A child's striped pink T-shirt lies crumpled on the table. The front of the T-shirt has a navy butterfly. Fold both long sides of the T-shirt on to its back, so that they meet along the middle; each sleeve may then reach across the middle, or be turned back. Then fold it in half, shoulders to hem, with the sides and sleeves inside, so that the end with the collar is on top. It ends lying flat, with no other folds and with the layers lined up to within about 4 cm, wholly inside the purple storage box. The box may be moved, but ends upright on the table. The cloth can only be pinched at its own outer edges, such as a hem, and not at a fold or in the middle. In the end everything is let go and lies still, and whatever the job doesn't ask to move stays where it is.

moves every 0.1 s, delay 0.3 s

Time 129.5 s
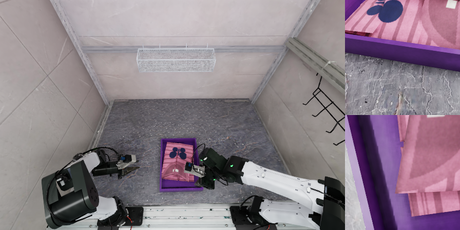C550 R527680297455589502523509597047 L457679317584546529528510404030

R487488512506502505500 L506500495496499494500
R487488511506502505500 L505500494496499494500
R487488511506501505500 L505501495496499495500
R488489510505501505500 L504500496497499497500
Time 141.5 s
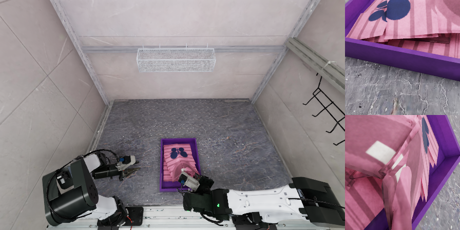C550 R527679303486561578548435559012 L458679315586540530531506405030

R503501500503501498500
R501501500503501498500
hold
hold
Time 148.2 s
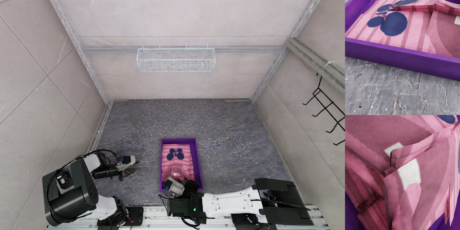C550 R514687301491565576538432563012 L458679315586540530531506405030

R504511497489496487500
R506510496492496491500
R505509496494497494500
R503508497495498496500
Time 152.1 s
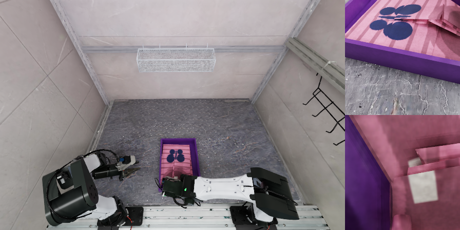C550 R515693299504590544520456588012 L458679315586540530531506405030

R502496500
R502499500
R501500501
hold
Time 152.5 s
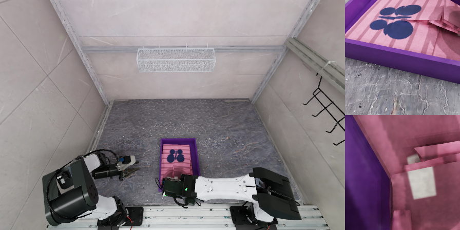C550 R516692298503590543519457588012 L458679315586540530531506405030

hold
R502501500
R502501500
R502502500
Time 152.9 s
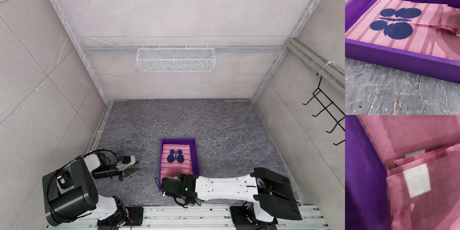C550 R515691298503590543519457588012 L458679315586540530531506405030

R503502500
R502501500
R502501500
R506502501497499499500
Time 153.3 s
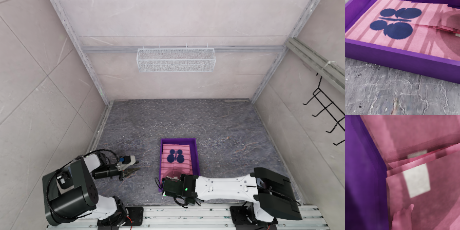C550 R515691298503590543519457588012 L458679315586540530531506405030

R509502502494498499500
R508502500495497499500
R510503500494497499500
R511505498493496498500
R510506498493496498500
R511506499492496498500
R512506498491496498500
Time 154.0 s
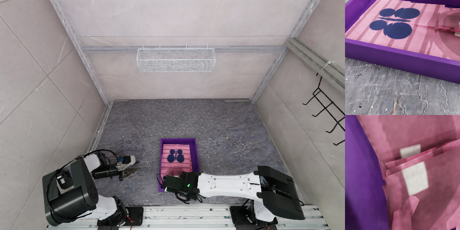C550 R517690299501592539518461590012 L458679315586540530531506405030

R511506497492497498500
R508505496495497498500
R506505495496498498500
R506505495497498498500
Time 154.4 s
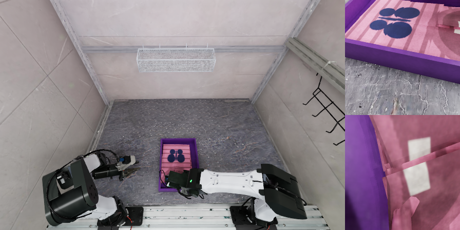C550 R519691300501594533515467593012 L458679315586540530531506405030

R507505496498499498500
R507504496
R506503497
R503502498
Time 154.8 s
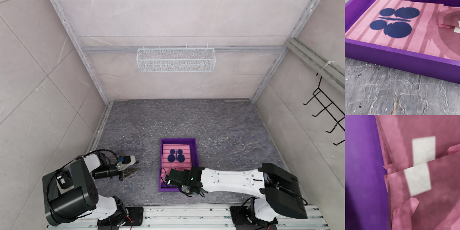C550 R519691300500595531514469594012 L458679315586540531531506405030

R502501499
hold
hold
hold
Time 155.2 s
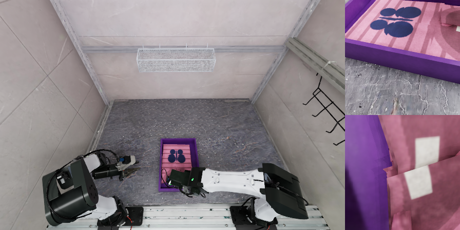C550 R520692299501595530513470595012 L458679315586540531531506405030

hold
R501500500500500500516
R500500500500500500516
R500500500500500500511
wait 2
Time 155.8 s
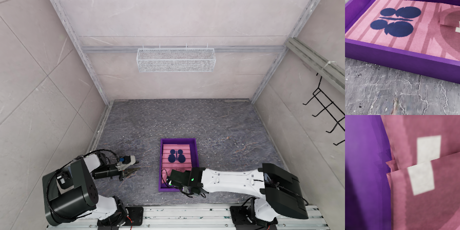C550 R521692299501595530513470595021 L458679315586540531531506405030

hold
R500483499
R501467497
R503457499498499504500
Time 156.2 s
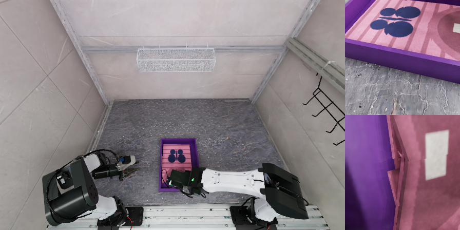C550 R521692299502595530513470595027 L458679315586540531531506405030

R504454502497498507500
R514466505494495510500
R521476509492493512500
R525486510490491514500
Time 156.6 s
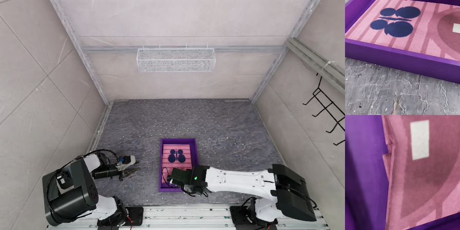C550 R521684298499596529513471595027 L458679315586540531531506405030

R525491509489489516500
R519492509488487519500
R515491510489485521500
R513490510489484522500
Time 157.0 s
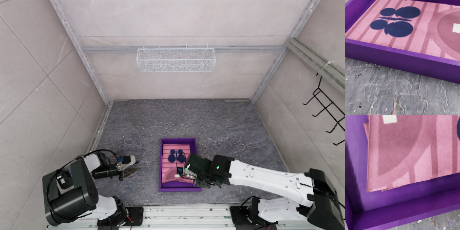C550 R531675302486596522515480597027 L458679315586541531531506405030

R512489508490483523500
R512492508491483524500
R514495506493484525500
R514500505495486526500
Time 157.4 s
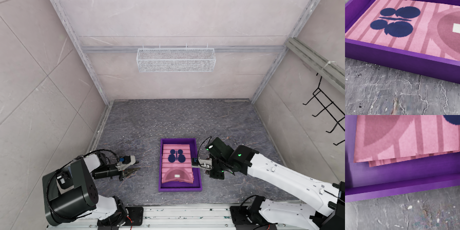C550 R541672307468594511512492599027 L458679315586541531531506405030

R514502505497487527500
R513503507499489528500
R512504510499490529500
R511505509500491528500
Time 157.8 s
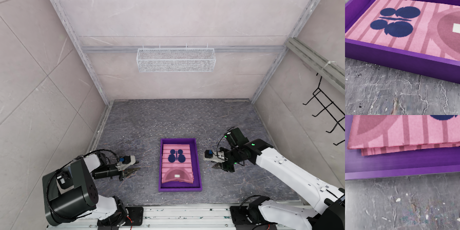C550 R550671312448585504507500600027 L458679315586541531531506405030

R508503507500492526500
R505500504501492524500
R499497501501494518500
R499496501500495516500
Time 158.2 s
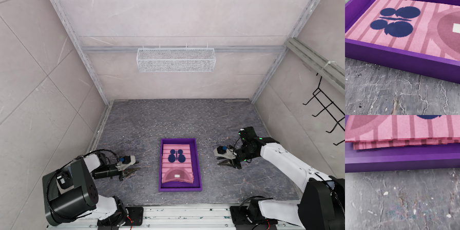C550 R558674317430572502504502600027 L458679315586541531531506405030

R500494503500497514500
R501496504498498514500
R503495506499499513500
R502494506499499513500
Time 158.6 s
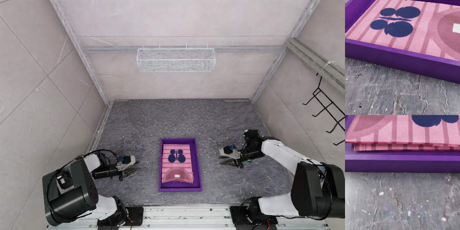C550 R561676319421562500499500600027 L458679315586541531531506405030

R502494505498499512500
R501495504497500512500
R499494503497500510500
R498493501497500508500
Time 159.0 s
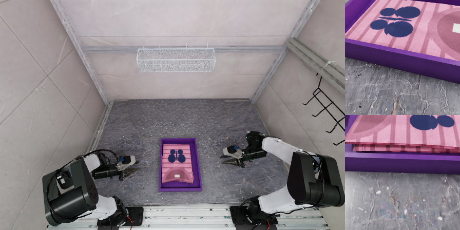C550 R563677320417555499498498600027 L458679315586541531531506405030

R497493501497500507500
R497494501496501506500
R497495501495502506500
R497495501495502505500
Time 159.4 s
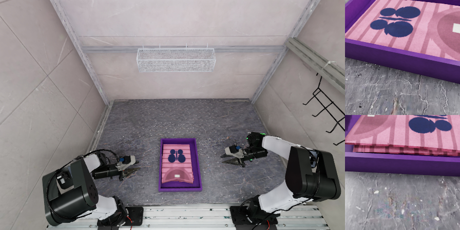C550 R564677321414552499497497600027 L458679315586541531531506405030

R497496501495502505500
R498496500497501503500
R499498500
hold
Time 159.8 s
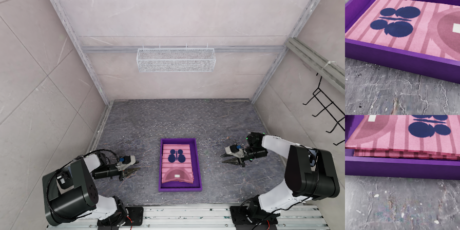C550 R564676321413549498497498600027 L458679315586541531531506405030

hold
hold
hold
hold
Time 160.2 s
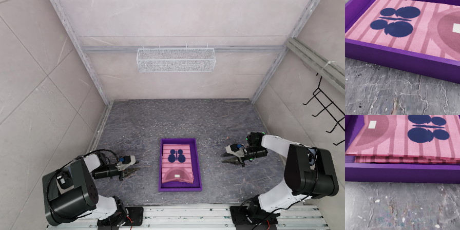C550 R563675321412547498498500600027 L458679315586541531531506405030

hold
hold
hold
hold
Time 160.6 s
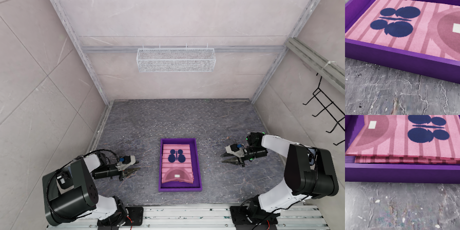C550 R563675321412547498498500600027 L458679315586541531531506405030

hold
hold
hold
hold
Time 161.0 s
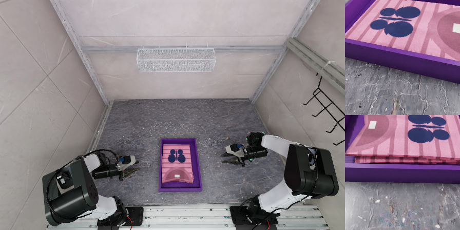C550 R563675321412547498498500600027 L458679315586541531531506405030

hold
